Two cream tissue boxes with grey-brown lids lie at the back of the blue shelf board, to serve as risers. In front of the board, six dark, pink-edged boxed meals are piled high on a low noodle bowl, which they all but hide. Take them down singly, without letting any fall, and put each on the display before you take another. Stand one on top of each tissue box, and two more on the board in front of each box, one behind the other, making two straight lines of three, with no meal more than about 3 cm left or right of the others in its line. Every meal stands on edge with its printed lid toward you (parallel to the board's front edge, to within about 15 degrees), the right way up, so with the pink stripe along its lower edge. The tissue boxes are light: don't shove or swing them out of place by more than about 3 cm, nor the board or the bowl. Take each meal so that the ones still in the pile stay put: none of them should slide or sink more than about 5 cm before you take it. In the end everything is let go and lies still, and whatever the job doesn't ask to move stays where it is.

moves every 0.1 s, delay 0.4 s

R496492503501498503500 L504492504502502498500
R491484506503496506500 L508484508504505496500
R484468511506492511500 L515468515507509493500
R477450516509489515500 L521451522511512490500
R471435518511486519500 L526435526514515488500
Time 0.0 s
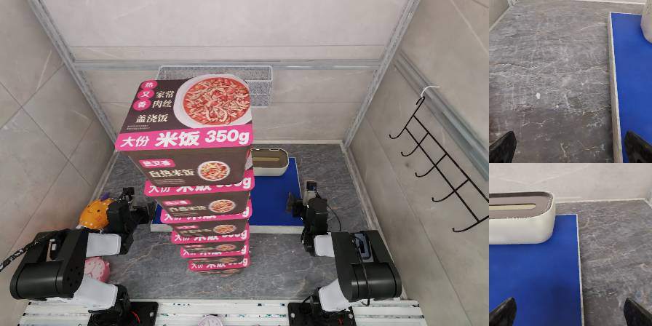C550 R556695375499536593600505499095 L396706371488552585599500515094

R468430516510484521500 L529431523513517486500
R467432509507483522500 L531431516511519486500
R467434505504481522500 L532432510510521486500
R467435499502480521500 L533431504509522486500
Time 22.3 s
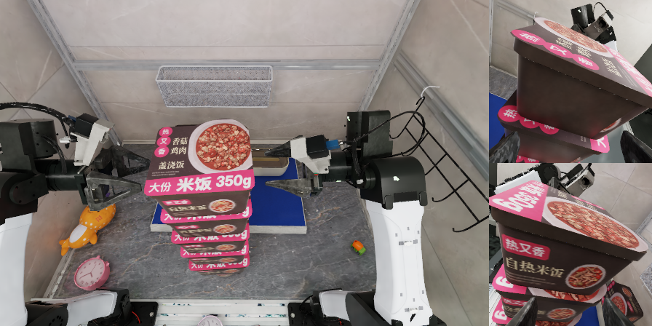C550 R510588321401512505500465594058 L454589319599511509513460409088

R475501498500493497500 L524503505499507503500
R474502502499493498500 L524504511499505503500
R481500505500495499500 L517502514500502502500
R488499505501497500500 L511500512501501501500
R490493502501496501500 L509493508502502499500
R491486500502495502500 L508485505503504498500
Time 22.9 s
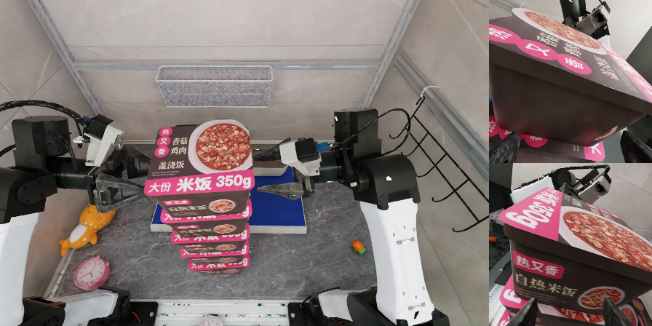C550 R504588318401513495490465593058 L460589317599513499505459409088

R493476501507496503500 L509474506509505497500
R494470502512496504500 L509466508514505496500
R496473505518497505500 L510468510520506495500
R497479508521498505500 L511474512524506494500
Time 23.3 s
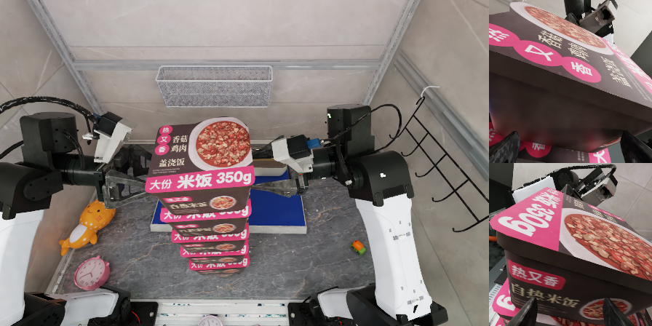C550 R503587319401514495490465593058 L462589319599515501507459409088

R498483510523499505500 L512479513526507494500
R498481510527499505500 L512478515528507494500
R498479511530498505500 L512476515531507494500
R498480512531498505500 L512477514532507494500
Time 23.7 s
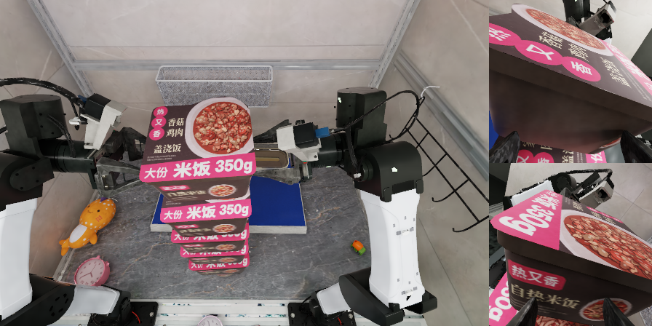C550 R503578320401511499493451587058 L462580321599512502506472404088

R498483514531498504500 L513480515532507494500
R498485515530497504500 L513483515531508494500
R497487518531497504500 L513485517532508494500
R497489520531497503500 L513487518532507495500
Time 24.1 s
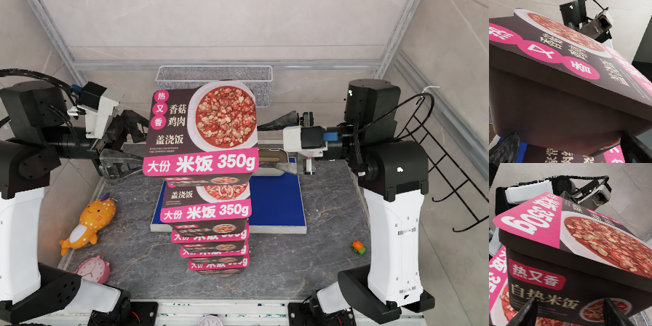C550 R505573323400509503496435576058 L464575325600509501502492400088

R496492525532498502500 L513490520532506495500
R496494529532498502500 L513492523532506495500
R495498535532499502500 L514497528532505496500
R495500539532500501500 L515500533532504496500
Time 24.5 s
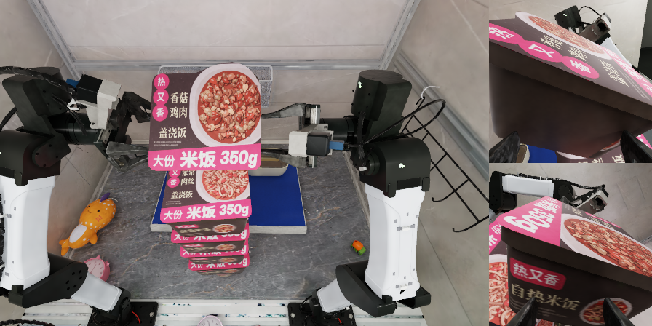C550 R506569326400505505499416554058 L466571331600504498498521402088

R494503544531500501500 L517505538530503497500
R493505546529500501500 L518509541527501497500
R493504540526500501500 L519510536523501498500
R492505538523499502500 L521513535519500498500
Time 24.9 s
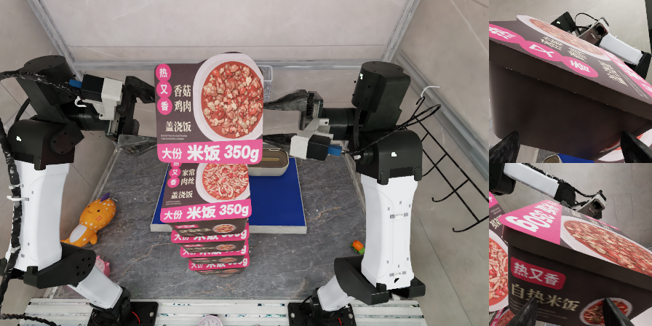C550 R507569333400503506499405533058 L467569339600501497497544410088

R491506536522499502500 L523516536517499499500
R489507537522498502500 L525519539515499499500
R488502525518498502500 L523517530510500499500
R487505524516497502500 L526520529508499500500
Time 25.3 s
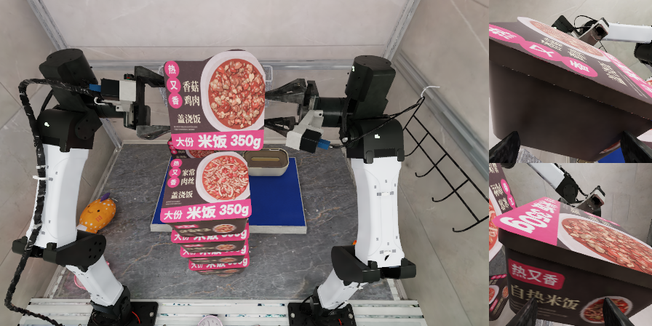C550 R509572346400502509499401513058 L469571351600500498499564423088

R486507522515496502500 L528523529507499500500
R486509525516496502500 L532527534507498501500
R485507518512496502500 L530525528504499501500
R487510518511496502500 L532528528503499501500
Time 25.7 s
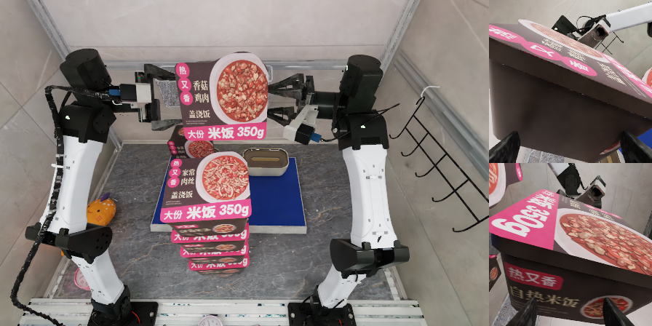C550 R511577359401501512500400501058 L470575362600499502502574432088

R488510516511497502500 L534528525503499501500
R489511518512497502500 L536529526505498501500
R490516521512497502500 L538533529505497502500
R490520523511498502500 L539537530504497503500
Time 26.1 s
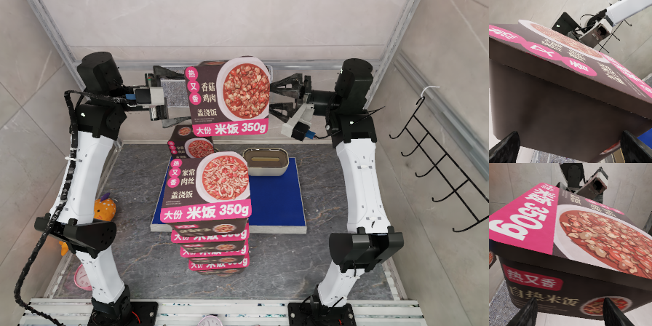C550 R512583370401499514500400493058 L472581371600500506504578438088

R490521521511498501500 L539537528504497503500
R490521518511497501500 L540536524505497503500
R490522516511497501500 L541535521505497503500
R490523515511497502500 L542535519506498502500
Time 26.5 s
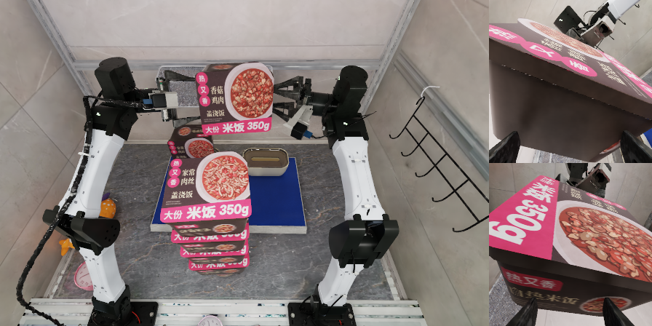C550 R516590380401497517501401488058 L475588379599501511506581442088

R490524513511497501500 L544535517506498502500
R490526512511497501500 L545535514507498503500
R490525510511497501500 L546533512507499503500
R489526509511497501500 L547532509508500502500
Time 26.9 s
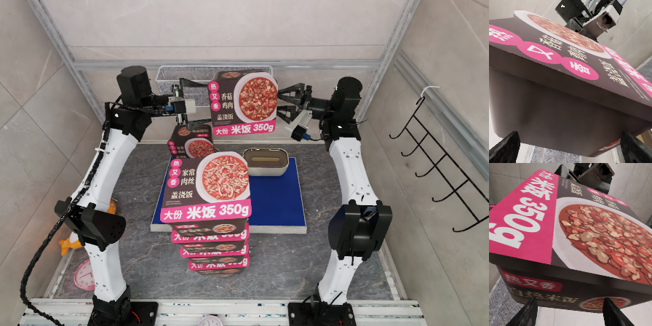C550 R520601391402496521501401485058 L479599389598505519506583444088

R489528508511497501500 L548531507508500502500
R488529508510497501500 L548531505508501502500
R484516501509497501500 L544518498508503500500
R483517501509497501500 L544517496508504500500
